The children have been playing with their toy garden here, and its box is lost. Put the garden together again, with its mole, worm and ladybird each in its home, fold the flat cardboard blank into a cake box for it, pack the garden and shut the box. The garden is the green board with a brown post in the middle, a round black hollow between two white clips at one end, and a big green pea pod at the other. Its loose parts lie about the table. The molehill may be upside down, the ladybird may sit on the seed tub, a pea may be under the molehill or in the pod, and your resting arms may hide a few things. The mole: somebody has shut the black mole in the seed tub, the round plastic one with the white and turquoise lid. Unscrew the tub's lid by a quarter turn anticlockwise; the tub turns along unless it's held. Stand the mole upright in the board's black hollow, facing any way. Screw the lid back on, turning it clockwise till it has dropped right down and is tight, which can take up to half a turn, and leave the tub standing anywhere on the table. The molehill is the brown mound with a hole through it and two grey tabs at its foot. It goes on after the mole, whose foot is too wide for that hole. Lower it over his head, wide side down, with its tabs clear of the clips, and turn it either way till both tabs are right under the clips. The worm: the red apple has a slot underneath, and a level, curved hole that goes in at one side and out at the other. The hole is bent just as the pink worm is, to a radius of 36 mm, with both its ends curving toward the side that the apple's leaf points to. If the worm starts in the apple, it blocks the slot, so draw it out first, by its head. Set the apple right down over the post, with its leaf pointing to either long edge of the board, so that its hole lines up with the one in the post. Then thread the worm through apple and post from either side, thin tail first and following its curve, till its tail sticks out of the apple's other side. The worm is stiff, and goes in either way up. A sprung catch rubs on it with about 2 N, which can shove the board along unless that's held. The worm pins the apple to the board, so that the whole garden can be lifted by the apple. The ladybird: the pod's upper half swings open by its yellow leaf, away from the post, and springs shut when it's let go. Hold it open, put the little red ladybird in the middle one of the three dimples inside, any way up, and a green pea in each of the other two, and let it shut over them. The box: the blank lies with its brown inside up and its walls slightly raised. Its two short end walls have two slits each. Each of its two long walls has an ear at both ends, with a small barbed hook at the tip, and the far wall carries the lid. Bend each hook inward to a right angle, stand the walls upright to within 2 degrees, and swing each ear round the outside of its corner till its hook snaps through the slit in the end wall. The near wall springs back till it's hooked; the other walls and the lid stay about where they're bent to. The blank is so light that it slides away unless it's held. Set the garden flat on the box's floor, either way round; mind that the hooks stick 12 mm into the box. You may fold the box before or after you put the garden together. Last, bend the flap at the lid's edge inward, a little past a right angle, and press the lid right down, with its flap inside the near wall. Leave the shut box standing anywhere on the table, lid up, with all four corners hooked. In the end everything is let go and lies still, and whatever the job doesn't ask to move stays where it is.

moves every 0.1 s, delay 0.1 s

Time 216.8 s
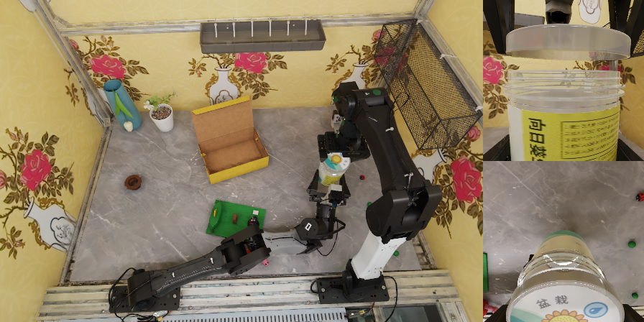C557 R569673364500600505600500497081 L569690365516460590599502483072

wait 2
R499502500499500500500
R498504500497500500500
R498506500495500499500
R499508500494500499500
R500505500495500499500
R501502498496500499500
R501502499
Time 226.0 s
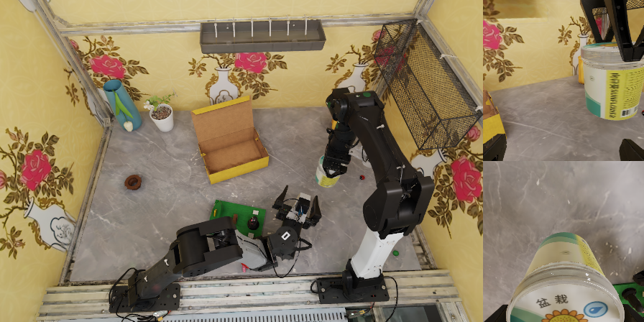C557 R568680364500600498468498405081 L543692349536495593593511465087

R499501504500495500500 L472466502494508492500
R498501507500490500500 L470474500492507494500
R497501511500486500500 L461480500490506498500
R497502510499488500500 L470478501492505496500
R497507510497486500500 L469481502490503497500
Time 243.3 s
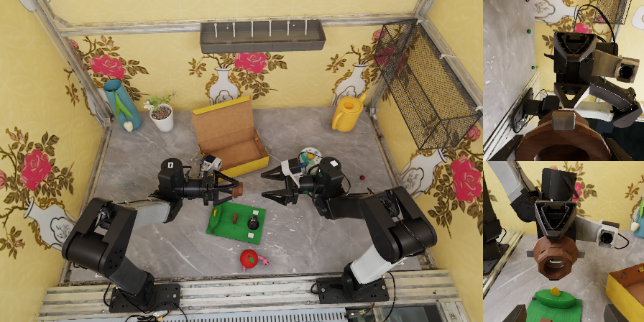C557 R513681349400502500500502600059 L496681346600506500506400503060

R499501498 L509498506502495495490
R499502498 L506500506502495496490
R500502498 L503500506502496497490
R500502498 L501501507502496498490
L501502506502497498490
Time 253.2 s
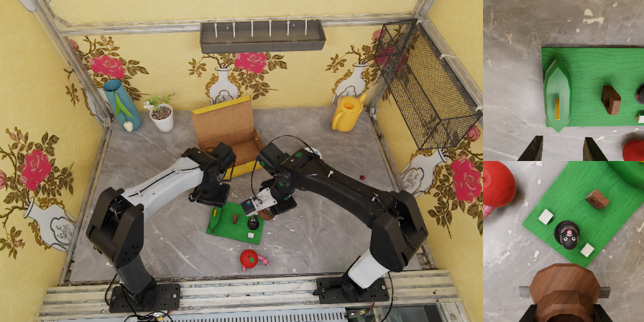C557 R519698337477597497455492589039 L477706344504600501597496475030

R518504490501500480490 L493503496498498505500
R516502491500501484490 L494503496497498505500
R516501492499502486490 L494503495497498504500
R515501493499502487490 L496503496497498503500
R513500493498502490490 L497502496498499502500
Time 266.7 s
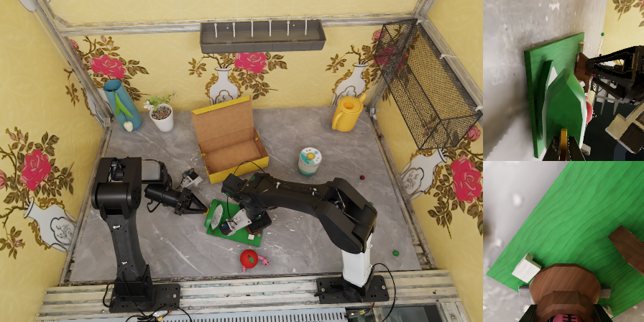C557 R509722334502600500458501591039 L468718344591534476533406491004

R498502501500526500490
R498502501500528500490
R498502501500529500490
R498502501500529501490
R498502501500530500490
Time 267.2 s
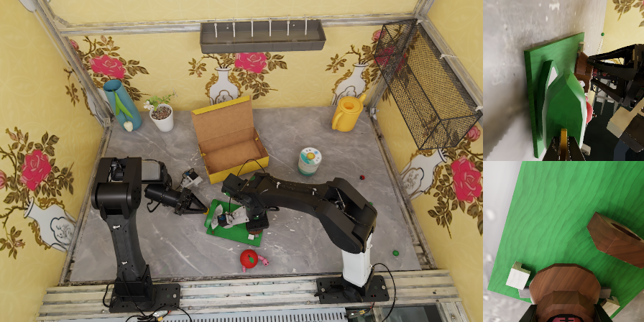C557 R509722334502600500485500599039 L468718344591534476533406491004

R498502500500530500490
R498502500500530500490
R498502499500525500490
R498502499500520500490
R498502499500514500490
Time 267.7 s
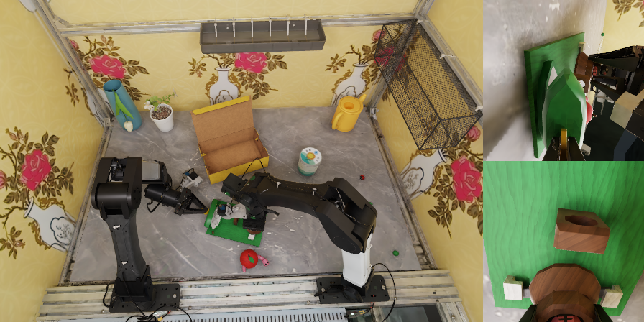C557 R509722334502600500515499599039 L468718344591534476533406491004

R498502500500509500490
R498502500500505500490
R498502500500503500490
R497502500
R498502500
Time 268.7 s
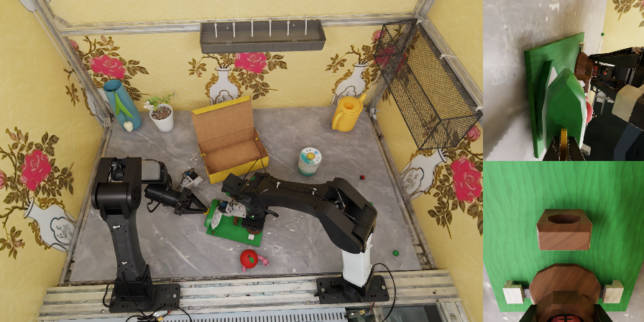C557 R509722334502600500525499597040 L468718344591534476533406491004

R498502501
R498502501
R498502501500500500520
R498502501500500500520
R497500502500500501514
R490492507504499505500
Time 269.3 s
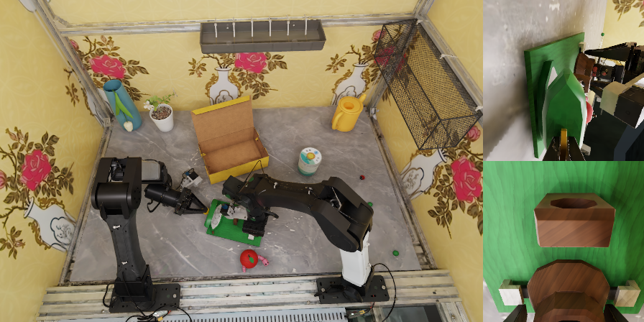C557 R511724333507600497526501597058 L468718344591534476533406491004

R488491508504499506500
R488491507504499506500
R489476508504500506500
R489460508504499506500
R498449510505504506500
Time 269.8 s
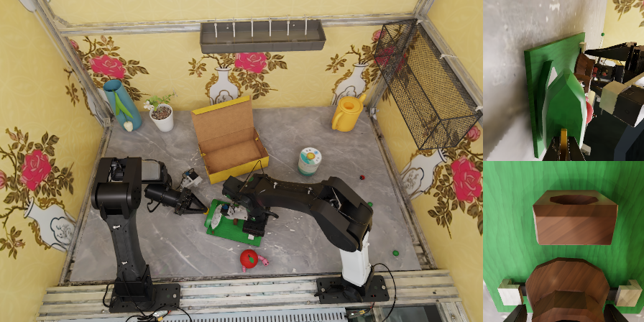C557 R511723333506600497526501597058 L468718344591534476533406491004

R511446510504509504500
R530464510504516502500
R541482513503521500500
R534494510503517499500
R535501510503518499500
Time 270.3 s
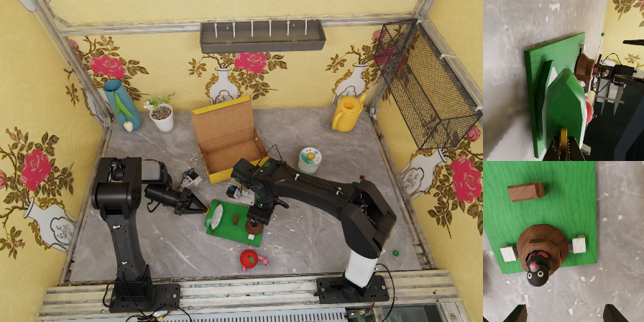C557 R516709338499600502540498592058 L468718344591534476533406491004

R535501513505520500500
R529499512506517501500
R531497517508519501500
R532498519508520501500
R527499516507517501500
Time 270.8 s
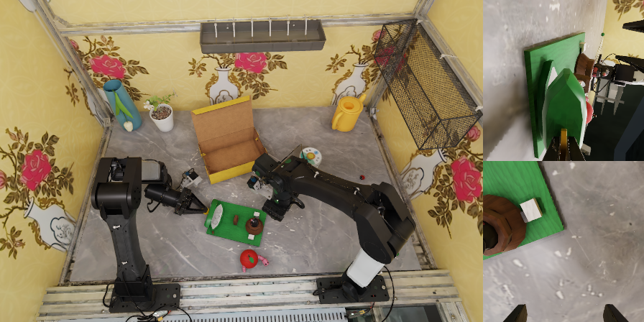C557 R530710342500600504562497579058 L468718344591534476533406491004

R531499518507519500492
R534499519508520500492
R528499515507516500484
R532499517508518500484
R534499518508520500487
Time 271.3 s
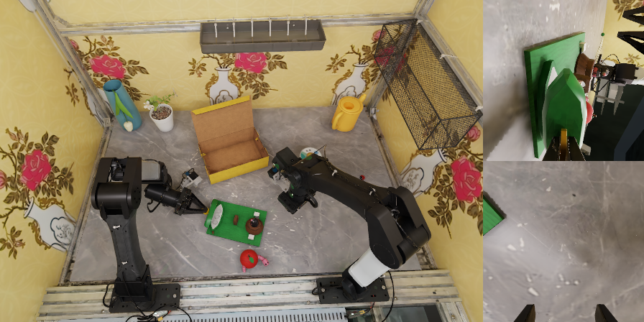C557 R541711346501600508578494563042 L468718344591534476533406491004

R528499515507516500495
R533499518508519500500
R535499519508520500500
R529499515507516499500
R533499517508518499500
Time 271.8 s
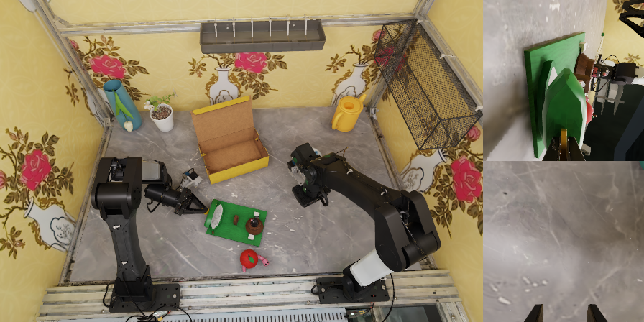C557 R554712351502599512591493542033 L468718344591534476533406491004

R535499518508520499500
R529499515507516499500
R534498517508519499500
R536499518508520499500
R529499515507517499500
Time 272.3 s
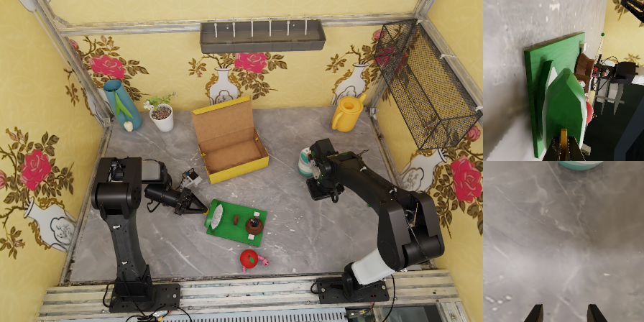C557 R565713356504599516598493520033 L468718344591534476533406491004

R534499517508519498500
R536500518507520498500
R530501515506516498500
R535503516506519498500
R537503519506520498500
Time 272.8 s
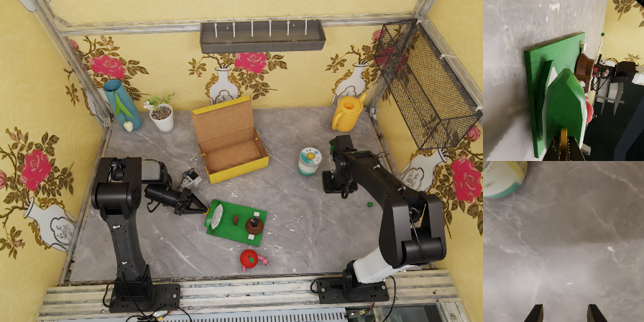C557 R578712361507598520600494495033 L468718344591534476533406491004

R531503517505517498500
R536502519506519498500
R538498523508521498500
R532497523508517498500
R535497524508519498500
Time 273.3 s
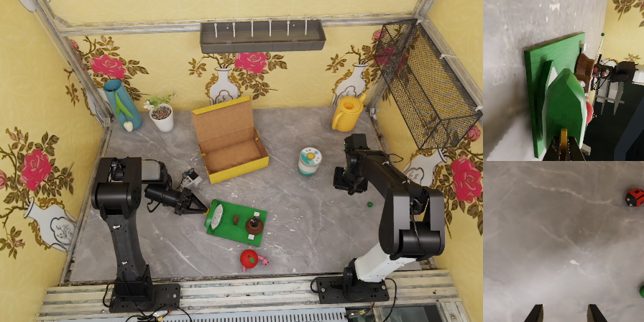C557 R589715365511597520596495472033 L468718344591534476533406491004

R534497522507518497500
R534497522507518497500
R533497520506516497500
R528496518506514497500
R524496517505512497500
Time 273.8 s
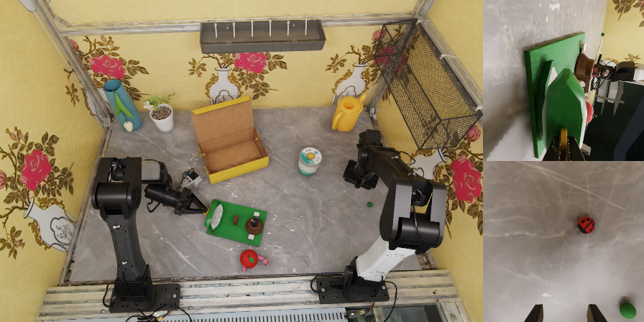C557 R599716370514596522588498452033 L468718344591534476533406491004

R521496515505510496500
R519497513504509496500
R518497512504508496500
R518497512504507496500
R518496512504507496500
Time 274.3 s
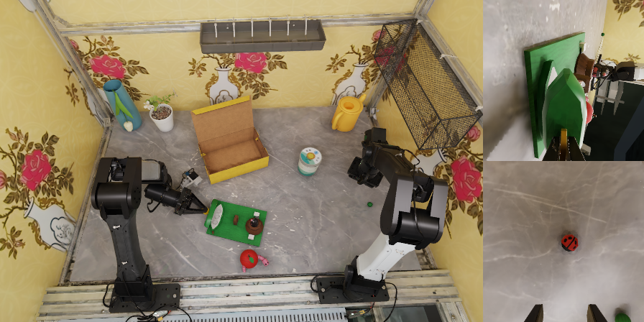C557 R604716372516596522583499444033 L468718344591534476533406491004

R518496512503507496500
R516496512503506496500
R513496510503504496500
R510497507502503496500
R510497507502502496500
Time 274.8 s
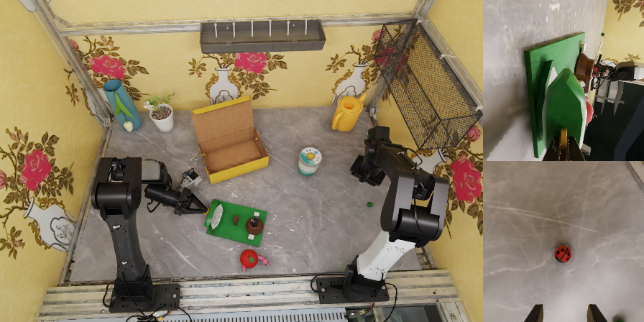C557 R606716373517596523580500440033 L468718344591534476533406491004

R510497507502502496500
R510497507502502496500
R508497507502502496500
R506498505502502497500
R503499503
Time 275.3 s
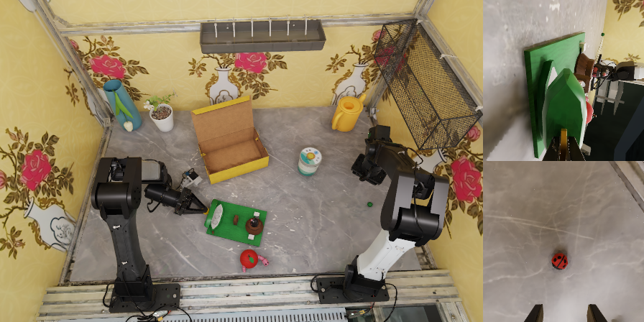C557 R608716375520595524579499439033 L468718344591534476533406491004

hold
hold
hold
hold
R501510504
R503517508
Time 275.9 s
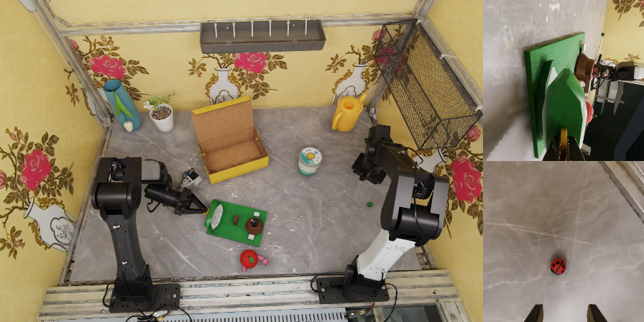C557 R609716376521595525578499438033 L468718344591534476533406491004

R503521509499499501500
R504518509
R504512509
R504508510
R503507508502498500500
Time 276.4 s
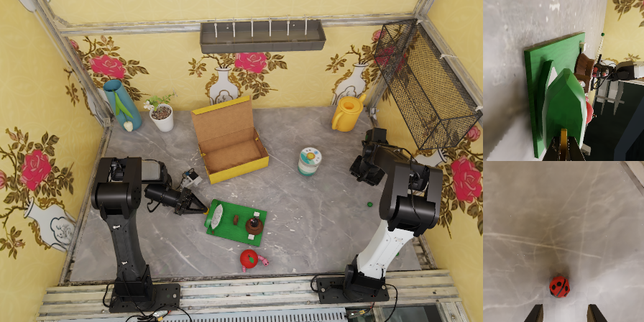C557 R610723378521595522578498437033 L468718344591534476533406491004

R502507507
R502507506
R501508505
R501508505
R501505504
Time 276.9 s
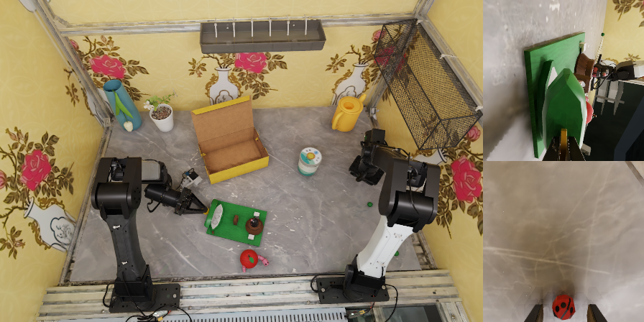C557 R611727380521595523578498437033 L468718344591534476533406491004

R501502503
hold
hold
hold
hold
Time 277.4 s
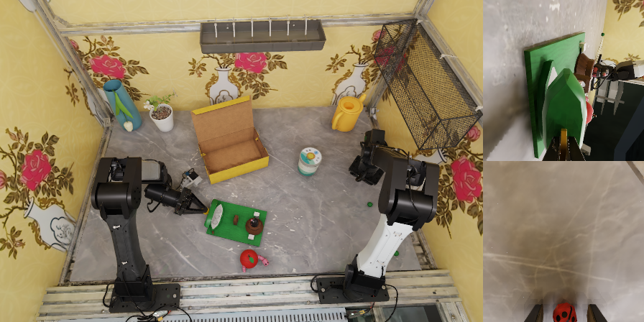C557 R611727381522595524578498437033 L468718344591534476533406491004

hold
R498500500
R498501500
hold
hold
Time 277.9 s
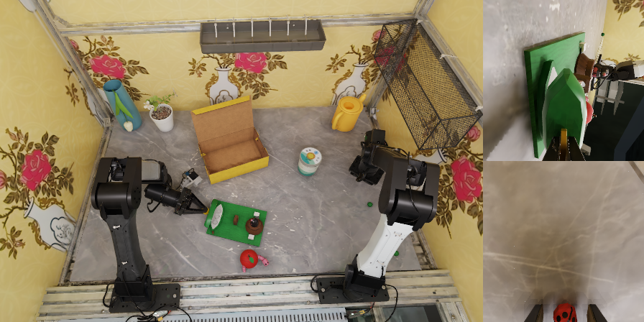C557 R611727381521595524579498439033 L468718344591534476533406491004

hold
hold
R500500499500500500495
R500500499500500500495
R500500499500500500492
R500500499500500500492
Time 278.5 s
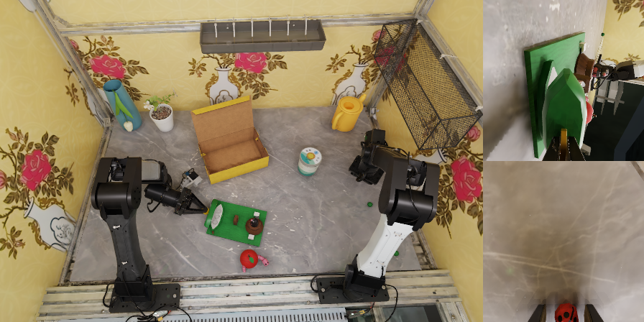C557 R611727381520595524579499439027 L468718344591534476533406491004

R500501499500500500492
R500500499500500500492
R500501499500500500492
R500501498500500500493
R499501498500500500493
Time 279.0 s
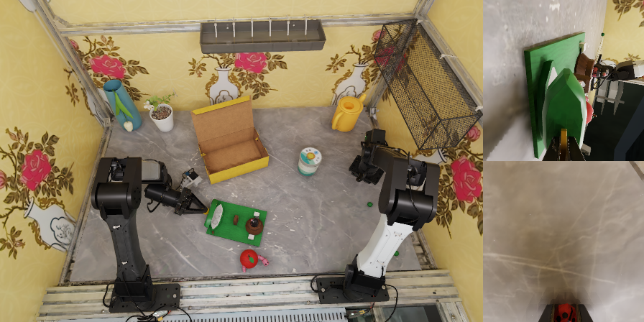C557 R611727381521595525579499439016 L468718344591534476533406491004

R499501498499500500495
R499501498499500500495
R496486494499500500506
R492471489
R487448485
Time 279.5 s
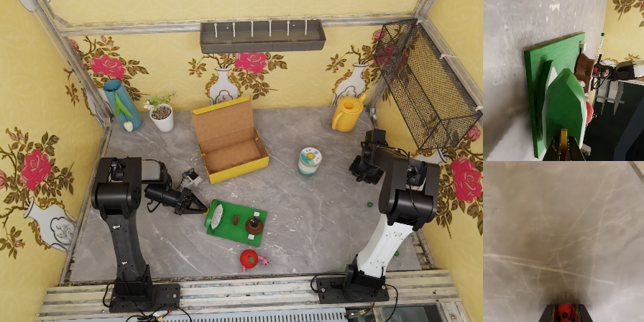C557 R611727381520595524579499439016 L468718344591534476533406491004

R484428485
R475422489502497499500
R466426490502493500500
R458452484500488500500
R455474480500484501500
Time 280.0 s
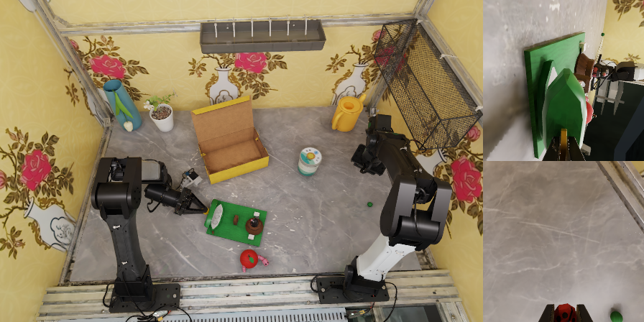C557 R604703378519594529582500443016 L468718344591534476533406491004

R461489482499485501500
R460496483500483501500
R458496486502481501500
R462495489503482501500
R461491493505481501500
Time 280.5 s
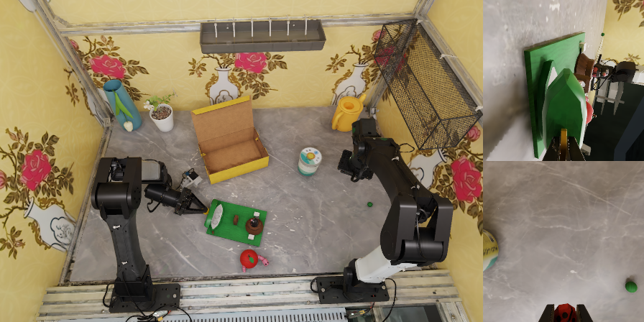C557 R586701369511595531593501464016 L468718344591534476533406491004

R460491495506480501500
R463493495505482501500
R460493493506480502500
R459492493506480502500
R462493493506482502500
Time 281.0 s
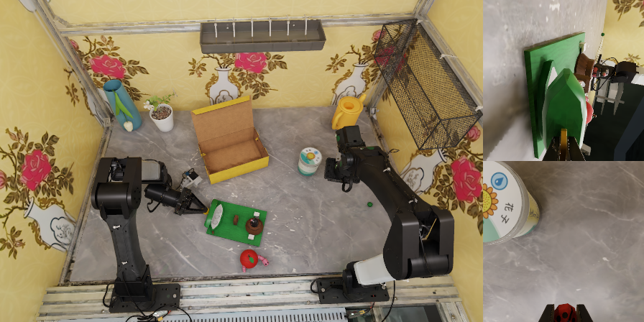C557 R574700366503594535599503485016 L468718344591534476533406491004

R460492494506481502500
R459493493506480502500
R463493494506482502500
R460492493506481502500
R458492493506480502500
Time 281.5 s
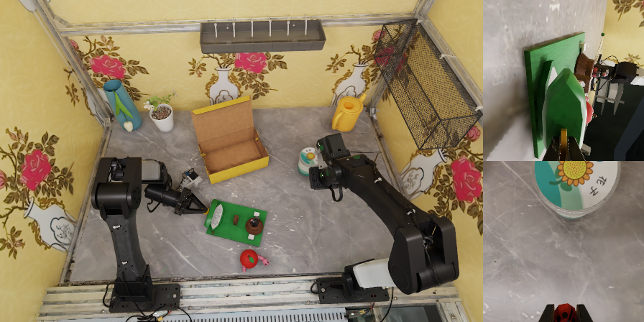C557 R560700362492592538599505509016 L468718344591534476533406491004

R461492493506482502500
R460493492506481503500
R459493492506480503500
R462492493506482503500
R459492492506481503500
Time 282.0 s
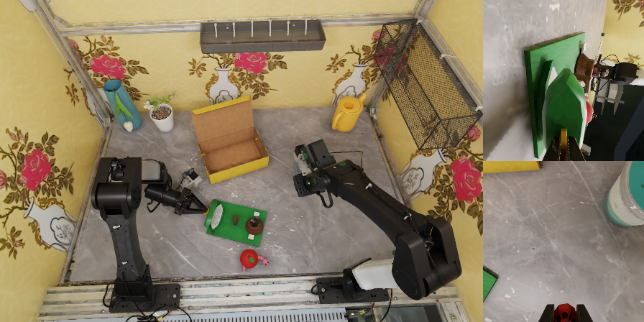C557 R545700358482591538594505533016 L468718344591534476533406491004

R457493491506480503500
R461494492505482503500
R459495491505481503500
R457496491504480503500
R460497492504481503500
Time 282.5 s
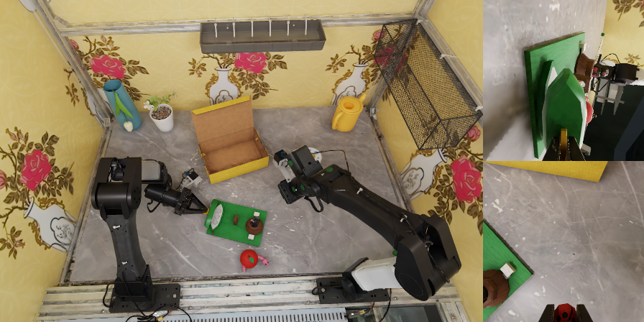C557 R531699354471589536584505554016 L468718344591534476533406491004

R457495493504480503500
R454492494505479504500
R456490495505481504500
R453487495506480505500
R451486495506479505500
